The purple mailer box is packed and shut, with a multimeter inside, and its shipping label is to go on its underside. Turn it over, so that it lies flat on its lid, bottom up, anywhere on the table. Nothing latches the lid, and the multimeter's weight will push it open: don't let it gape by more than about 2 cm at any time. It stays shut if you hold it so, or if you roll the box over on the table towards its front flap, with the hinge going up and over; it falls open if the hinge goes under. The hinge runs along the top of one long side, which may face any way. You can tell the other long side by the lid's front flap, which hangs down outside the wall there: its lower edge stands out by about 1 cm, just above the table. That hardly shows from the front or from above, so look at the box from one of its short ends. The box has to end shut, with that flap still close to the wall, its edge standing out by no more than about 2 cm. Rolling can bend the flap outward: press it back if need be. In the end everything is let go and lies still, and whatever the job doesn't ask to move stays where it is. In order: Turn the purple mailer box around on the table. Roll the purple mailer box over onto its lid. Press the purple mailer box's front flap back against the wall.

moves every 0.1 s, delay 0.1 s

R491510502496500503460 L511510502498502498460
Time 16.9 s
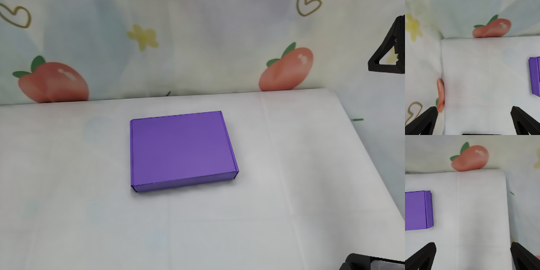C558 R576559318493588547600503509092 L401558302495589546599501510092

R482521504492500506460 L522520504496505495460
R475530506489500508460 L531528505495506493460
R478525506491501508460 L525519506497504494460
R477523507492502508460 L526517508499502493460
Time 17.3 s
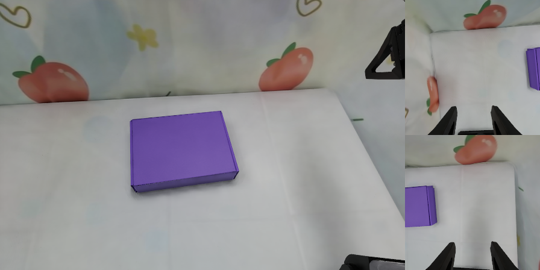C558 R572566319490591539599507509034 L407565302500592539600498504034

R474523508493502509476 L529518510500502492476
R468529509491501511494 L535526510498503491493
R473524508493501510500 L528518508499502492500
R473524508493502510500 L528517510500501492500
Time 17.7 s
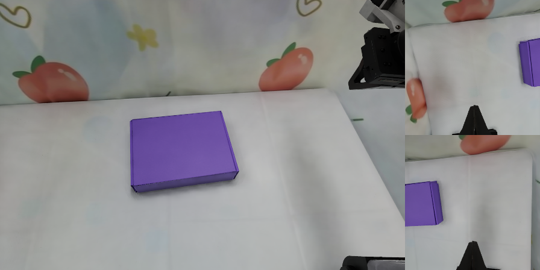C558 R566574321486594530599513508000 L415573303506594534600494499000

R470524508494502510500 L530519511500501492500
R466530508492501510500 L536527510498503492500
R472524507493501509500 L528520509498501493500
R472524507493502509500 L528520510499501492500
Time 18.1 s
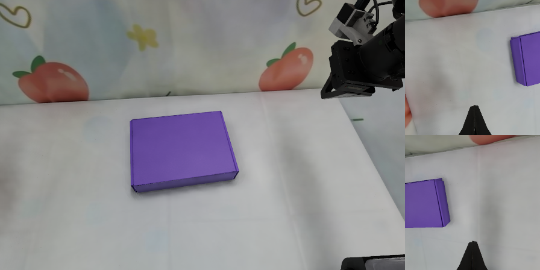C558 R558583322480595523598519506000 L424581304512594530599489495000

R471524507493502510500 L530521511499501492500
R466530506491502511500 L536528509497502491500
R471525505492501509500 L530521509498501492500
R471525504491502509500 L529521509498501492500
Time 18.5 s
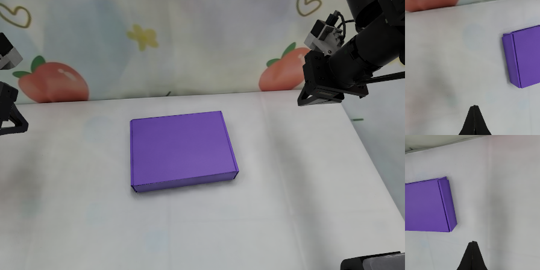C558 R551592325475596516597524504000 L432589306517595526598484492000

R470526504491502510500 L531522509498501492500
R466532503489502511500 L536528508497503491500
R472526501491501509500 L530523506497502492500
R471525501490502510500 L529522507498501491500
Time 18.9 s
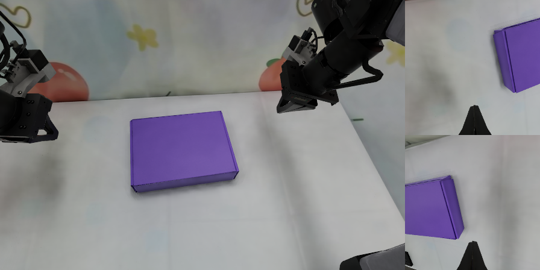C558 R544601326470595508596530500000 L440598307523595522597480489000

R470526502490502511500 L532522508498502491500
R468530501488502512500 L535526506497503491500
R472527499488502510500 L531523505496502491500
R477520497489502510500 L525520504497502491500
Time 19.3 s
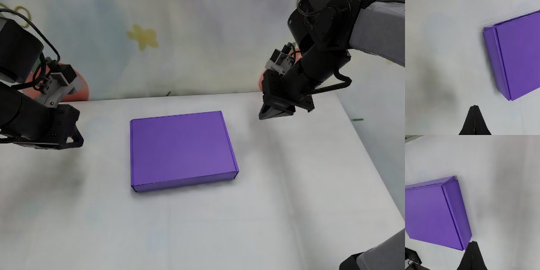C558 R538610328465594500593535496000 L448606309528594518596474486000

R481513496491503510500 L521516504497501491500
R484511496491502509500 L520515502497502491500
R486510495491502509500 L519514501497502492500
R487509494491502508500 L517511500497502492500
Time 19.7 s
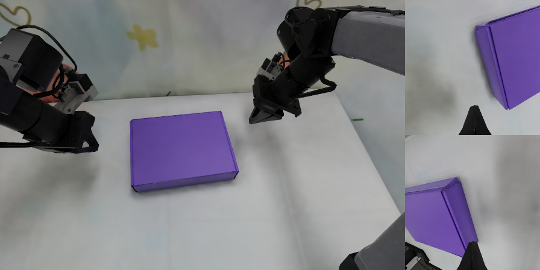C558 R534615329459591496591540492000 L453612310533593515594469484000

R488506494492502507500 L515509500497502493500
R490505495493502507500 L513508499497502494500
R490505495493501506500 L513508498497502494500
R491506495492501506500 L512509497497502494500
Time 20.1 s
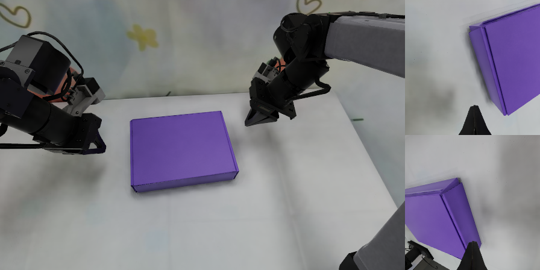C558 R532617329456590493590543490000 L456615311537592514592465483000

R491505494492501506500 L512509497497502495500
R492502495494501506500 L510506497497502495500
R492498496495501505500 L509503497497501496500
R493497496496501504500 L507502497498501497500
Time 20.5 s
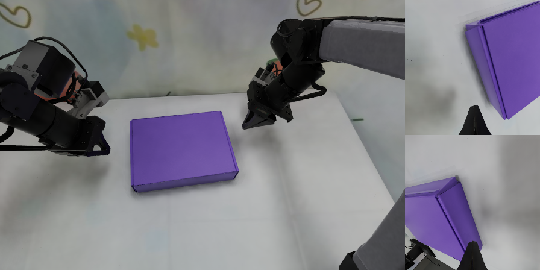C558 R531619328455589490589544489000 L457617311539591512591463483000

R494498496496501504500 L506502497498501497500
R494498497496501504500 L506502497498501497500
R494498497496501504500 L506502497498501497500
R495498497496501503500 L505502496498501498500
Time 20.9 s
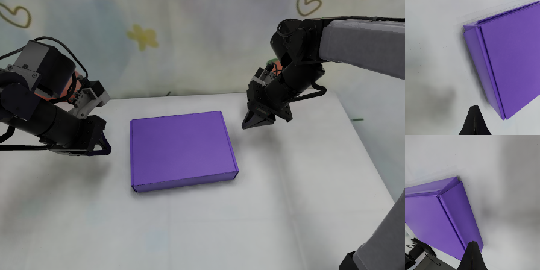C558 R531619328454588490588545488000 L458617311541591512591462482000

R497498497497501502500 L503501497
R498497498 L502500498
R500497498
R500498498
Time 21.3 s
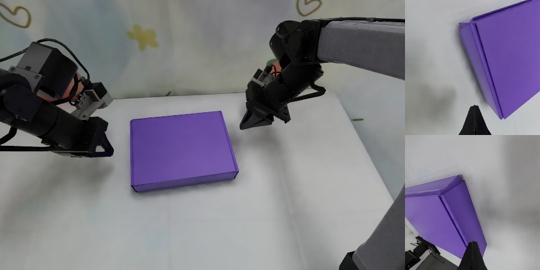C558 R529619328451587488587547486000 L459617310542590511590460482000

R501499498
hold
hold
hold
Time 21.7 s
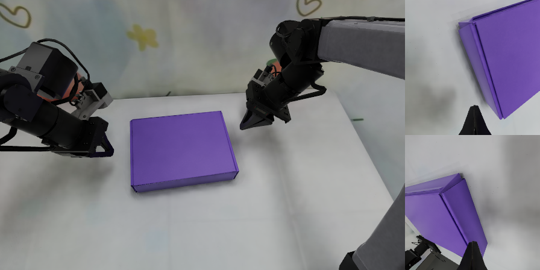C558 R529619327451586487587547486000 L459617310542590510590460482000

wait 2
R502509500 L501511498499499500500
R504519499501499500500 L503521497
R503529499 L503529497
R501538498 L503530501
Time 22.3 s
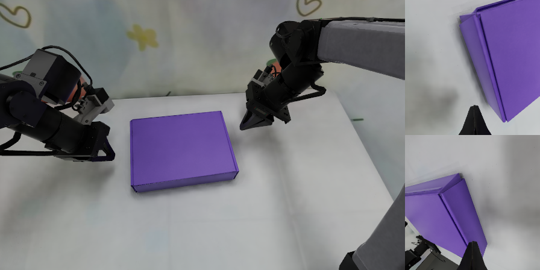C558 R530620327451586487587547485000 L459621308542590508590460483000

R499532500 L505519507503499499500
R496522502503499500500 L507509510504499499500
R492512502504499501500 L511500511505499499500
R490508501503499500500 L512498509504499500500
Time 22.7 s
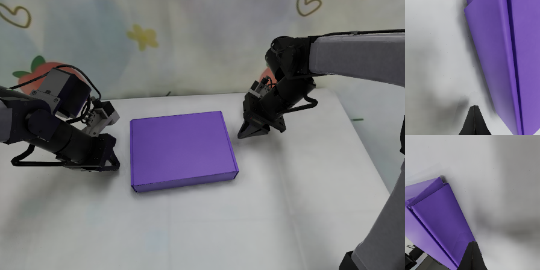C558 R530627327451586486587547485000 L461628307542591507590460484000

R486507497 L513498509503499500500
R483506496501499501500 L513497510503499500500
R483505496501499502500 L514494514505499498500
R484504497501499504500 L516489517507500496500
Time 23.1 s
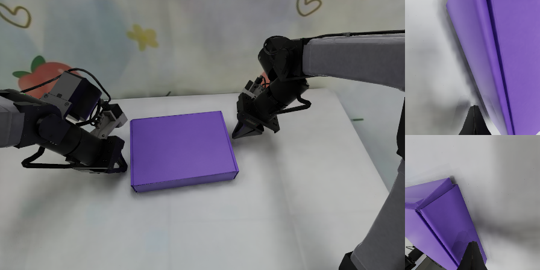C558 R526627326451586487587547487000 L465629306543590506590459484000

R486503497500499504500 L515486519507500496500
R488502496500499505500 L514485518507501495500
R491503499502498504500 L515485515506500494500
R493503502504496503500 L519485512506500493500
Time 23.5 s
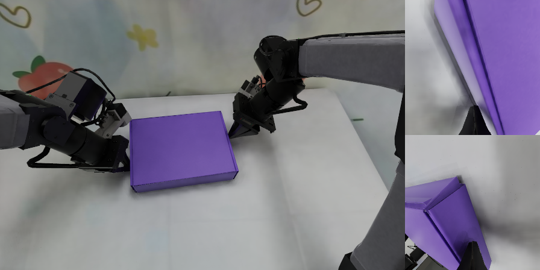C558 R524627326450586487587548487000 L467629307544590507589458484000

R495503502506493503500 L523484510506498493500
R497503503508490503500 L527483508507497492500
R499503505511486502500 L532482504508496491500
R500503506513484503500 L535480501508495490500
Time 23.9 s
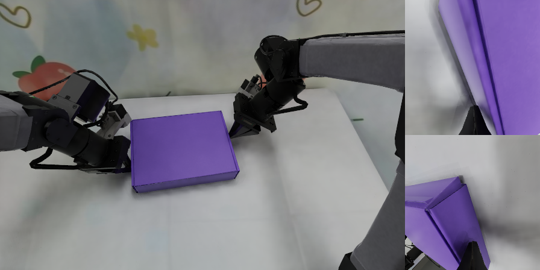C558 R524627327451586488587548491000 L468630306542590508590459489000

R499503506514482503500 L537477500508494489500
R498502507515481504500 L538474501508493488500
R498502505514481504500 L538473504509492487500
R497502505514481504500 L537472505510492487500
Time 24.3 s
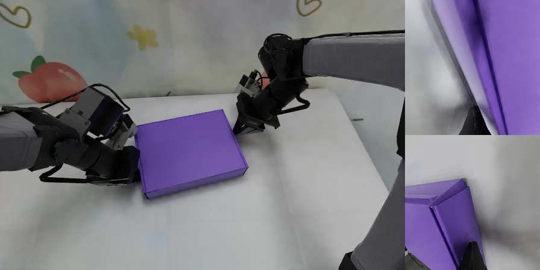C558 R527628329453587490587548508000 L473631301542591508591458496000

R497502503514480505500 L538471507510491487500
R497501502514480505500 L538470509511490487500
R498502500513480506500 L538470511511489487500
R498502499512480506500 L537469512512488487500
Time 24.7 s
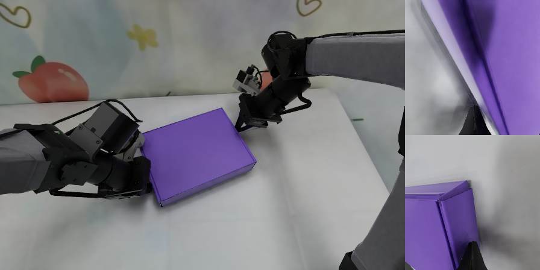C558 R528628331453588494584547528000 L480631295543590509590457504000

R498502497512481506500 L537468513512488487500
R497503495511481507500 L536468513512487487500
R497503494511481507500 L535469514512487487500
R497502494510480508500 L536469514512486486500
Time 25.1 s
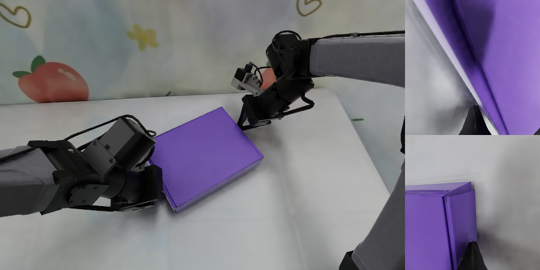C558 R530628333451587496577545545000 L486631291544589512588455512000

R496501493510480508500 L536469514511486486500
R496501492510480509500 L536469514511486487500
R496502491509481510500 L534470515511485487500
R496503490508481510500 L534472515511484488500
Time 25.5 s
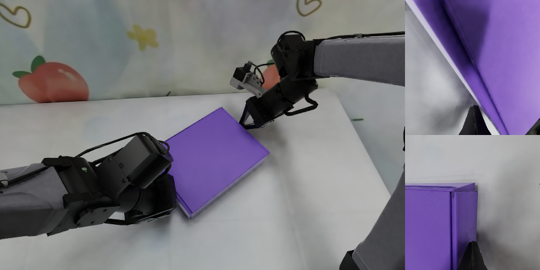C558 R531628334449586497567542561000 L493630286546588515585452520000

R496503489508481510500 L535473515510484488500
R495504488507481510500 L534475515510484489500
R496506487506481510500 L534476516509484489500
R496507487505481511500 L535477516508484490500
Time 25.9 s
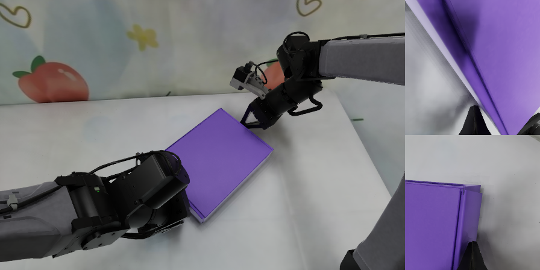C558 R532627334444583497554539575000 L499629283546586521582450528000

R497508485504482511500 L537476516508484490500
R497507483503482511500 L538476516509484490500
R496506480502481511500 L537476516509484490500
R495506478501481511500 L536477517509483490500
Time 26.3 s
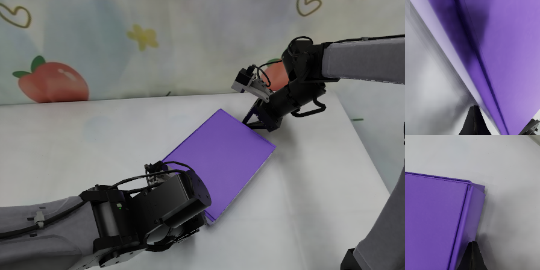C558 R533629334439579495539536585000 L505630279545586524578449536000

R494504477499482511500 L534477519509484490500
R493502476498483511500 L533476520510484490500
R492501479498486510500 L527477522510486491500
R492501482499488510500 L523477524510487492500
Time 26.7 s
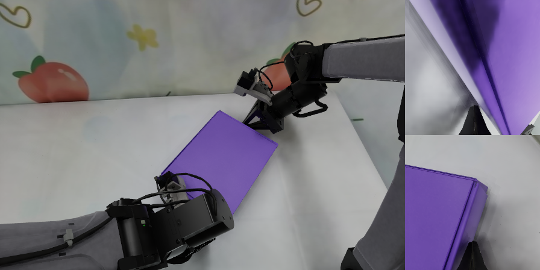C558 R533629334434575492524531592000 L512631276544586527574448543000

R495499490501492507500 L515482521508490494500
R496499495501494506500 L510486517507493497500
R497498499502496504500 L506488514507495498500
R498498502502498504500 L504491512506496500500
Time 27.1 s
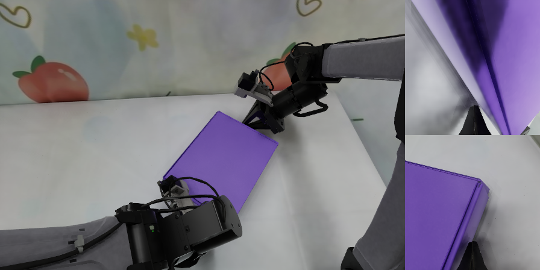C558 R533629334433573491517528595000 L514631276544585529572448546000

R499498504502498504500 L502491510506496500500
R499499506501498503500 L501490508506496500500
R500500506501498503500 L500490507506496500500
R501501505500499503500 L499491505506496500500
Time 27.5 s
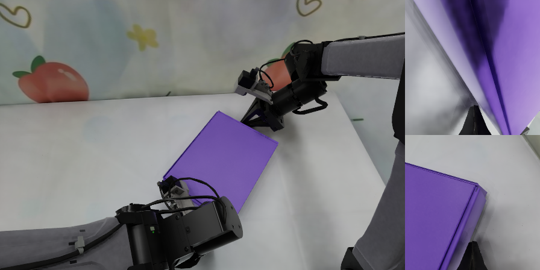C558 R532629336432573491515526595000 L514631275543585529572448546000

R502501504 L497491503506496500500
R503501505 L496491503506496500500
R501501502 L495491505505496500500
R500501499 L495490508505496499500
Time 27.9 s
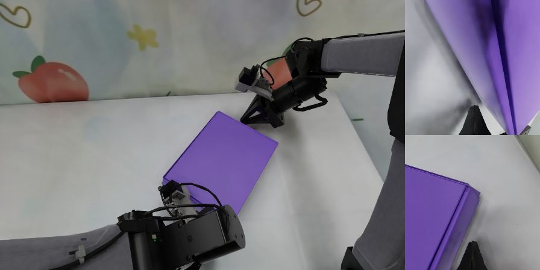C558 R533629339432573492515525596000 L514631273543585529572448546000

R499501497 L496489510506496499500
R499501498 L496489510506497499500
R499501498 L498487511506497499500
R499501498 L498487510506497499500
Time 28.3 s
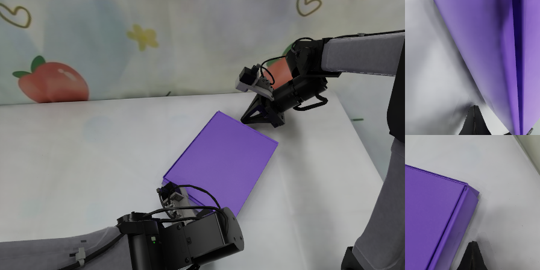C558 R533629339432572491515526595000 L513632273542586530572448547000

L499487509505497498500
L499489507504498499500
L499494504
L499499502
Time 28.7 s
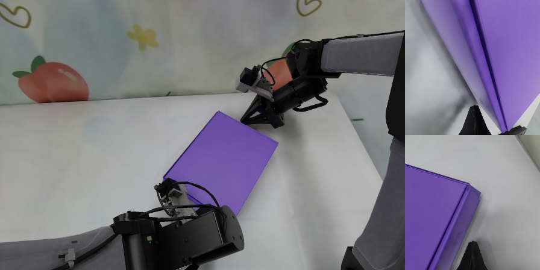C558 R533629338430571491514526595000 L513628275543583535570445546000

hold
hold
hold
R504492500 L499494493
R507485500 L498486488
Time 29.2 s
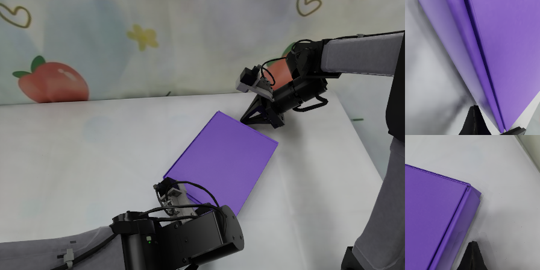C558 R533629338430571490514526595000 L513628275542583535570445546000

R508467501 L499468486
R507452501 L501452487
R503455497497506499500 L501457496499506501500
R502461492494513497500 L500468504498512503500
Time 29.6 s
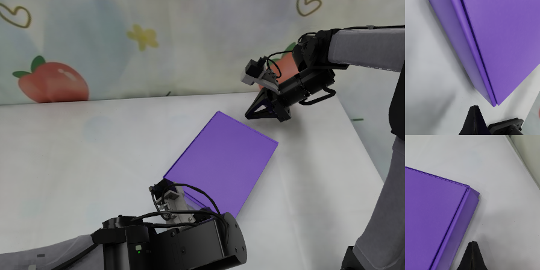C558 R535623340430571490515528595000 L512619272543583535571445545000

R502469486490519496500 L494484511497518507500
R503477482487523496500 L491492516496522508500
R505484478486525495500 L492491520496524507500
R506487478488526494500 L495489521496525505500
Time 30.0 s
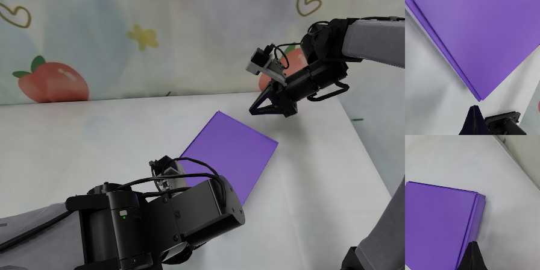C558 R535615335430571493529538588000 L510613278542586529578450538000

R508488477489527493500 L496490522496526503500
R509489478491527492500 L495494524496526503500
R511492476491527492500 L494501525496526504500
R512495475491527492500 L494505526495526504500
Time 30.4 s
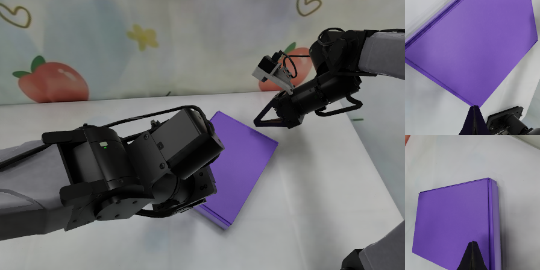C558 R536612325431572497549550571000 L506608289543587522584452524000

R512497473491527491500 L493507526495526504500
R513498473492527491500 L493507527495526502500
R513500473492527491500 L493508527495526502500
R513502473492527491500 L492510526495526501500
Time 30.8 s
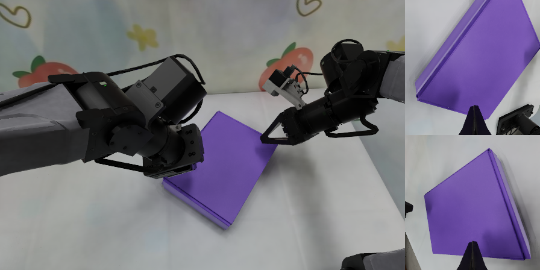C558 R538611314435576502566556550000 L502608301542590513590457509000

R513504475491528491500 L492511525494526500500
R513506476491528491500 L492513524494526500500
R512507479492528492500 L493514522494526499500
R510508482493525492500 L494515516494524499500
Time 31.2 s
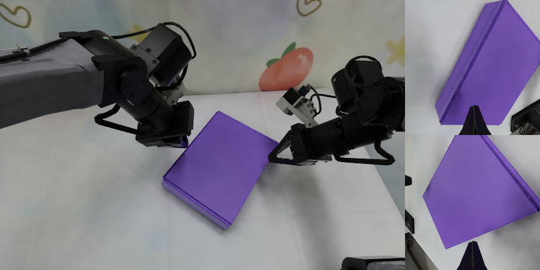C558 R541612303440579507578558523000 L498610314541591504591459493000

R509507489496521493500 L496514508494521498500
R508508494497519493500 L498513504494520498500
R508508496498518493500 L499513502493518498500
R508508497499516493500 L500513503493516497500
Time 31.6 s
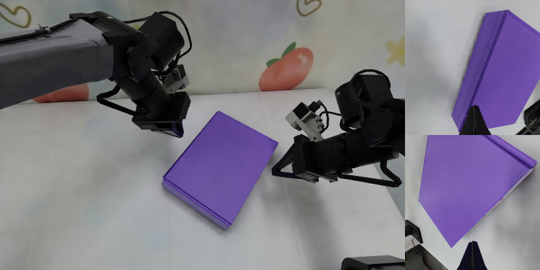C558 R542613297444582509583556502000 L496612320540592497589461477000

R508506499501514493500 L499513501493514497500
R507505502502511494500 L500512499493511497500
R507506503502512494500 L502512498493512497500
R507507504501514494500 L503513498493513496500
